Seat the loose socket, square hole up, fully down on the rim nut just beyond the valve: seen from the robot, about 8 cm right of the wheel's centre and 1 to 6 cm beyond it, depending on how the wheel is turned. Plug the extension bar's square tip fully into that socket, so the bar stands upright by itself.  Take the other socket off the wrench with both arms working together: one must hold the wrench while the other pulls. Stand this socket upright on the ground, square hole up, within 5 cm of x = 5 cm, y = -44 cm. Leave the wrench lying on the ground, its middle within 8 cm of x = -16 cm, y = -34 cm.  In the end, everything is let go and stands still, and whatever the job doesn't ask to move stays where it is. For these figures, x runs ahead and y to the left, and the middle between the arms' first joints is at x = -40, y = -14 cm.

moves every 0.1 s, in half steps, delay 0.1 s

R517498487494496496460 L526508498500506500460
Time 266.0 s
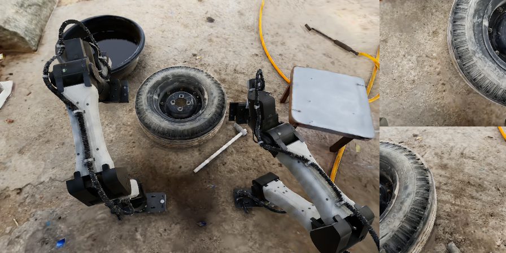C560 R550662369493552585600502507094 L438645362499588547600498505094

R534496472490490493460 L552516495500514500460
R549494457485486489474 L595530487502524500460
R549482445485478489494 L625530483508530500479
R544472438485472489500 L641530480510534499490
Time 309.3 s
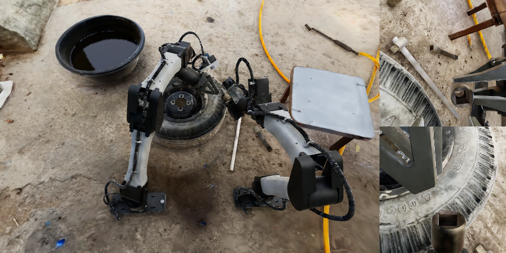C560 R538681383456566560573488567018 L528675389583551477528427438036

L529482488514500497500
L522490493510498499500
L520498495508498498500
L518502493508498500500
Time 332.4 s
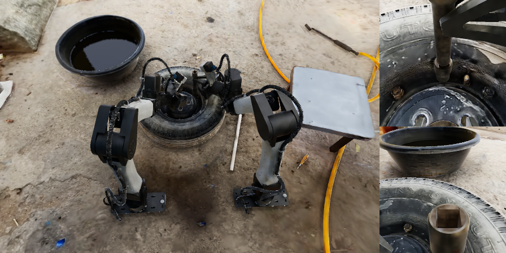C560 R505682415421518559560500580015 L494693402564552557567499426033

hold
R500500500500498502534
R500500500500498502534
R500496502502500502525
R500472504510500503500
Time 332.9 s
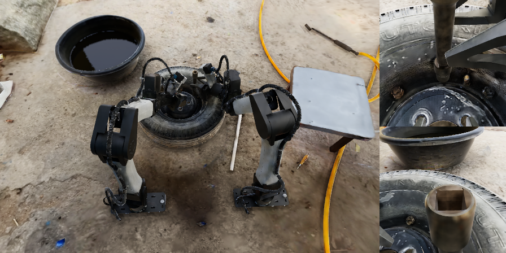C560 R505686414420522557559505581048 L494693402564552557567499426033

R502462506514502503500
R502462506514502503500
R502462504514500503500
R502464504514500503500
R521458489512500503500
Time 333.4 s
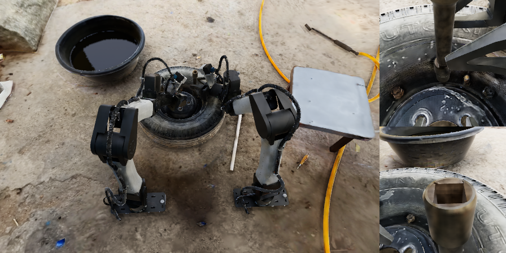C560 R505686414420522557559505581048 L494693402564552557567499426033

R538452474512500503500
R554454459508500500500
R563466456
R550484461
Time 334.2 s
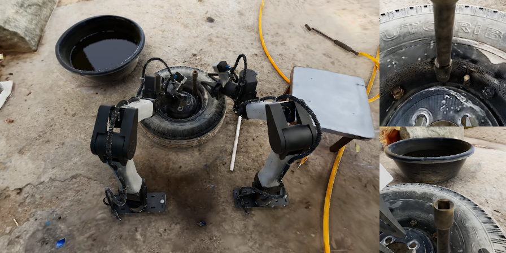C560 R516673407420513559559499580048 L494693402564552557567499426033

R505528490490498495500
R507528490490500495500
R507528490490500495500
R506524492492500496500
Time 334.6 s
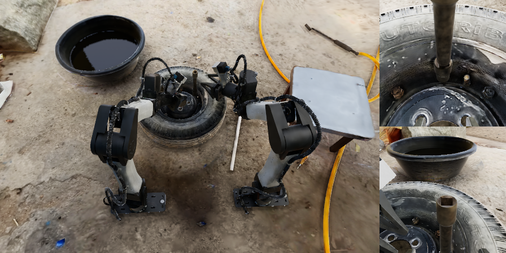C560 R516674406420515558559500581048 L494693402564552557567499426033

R502514496
R500504498
hold
hold
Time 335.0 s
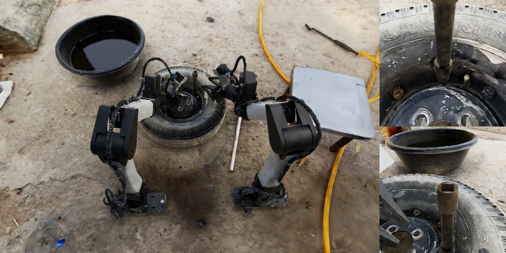C560 R516677406420518558559502581048 L494693402564552557567499426033

hold
hold
hold
hold
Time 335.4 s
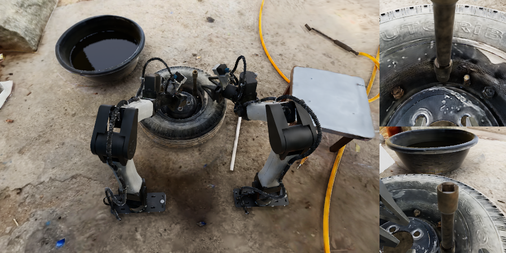C560 R516676406420518558559501581048 L494693402564552557567499426033

hold
hold
hold
hold
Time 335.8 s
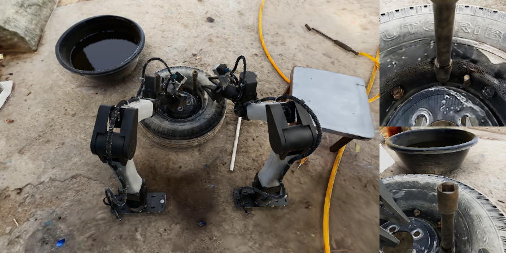C560 R516676406420518558559501581048 L494693402564552557567499426033

hold
hold
hold
hold
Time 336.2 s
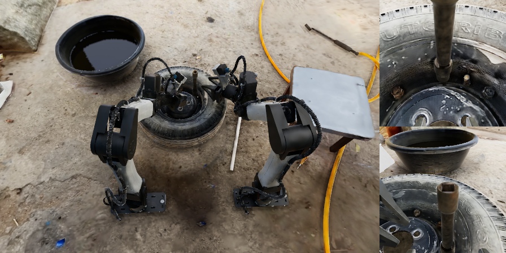C560 R516677406420518558559502581048 L494693402564552557567499426033

done
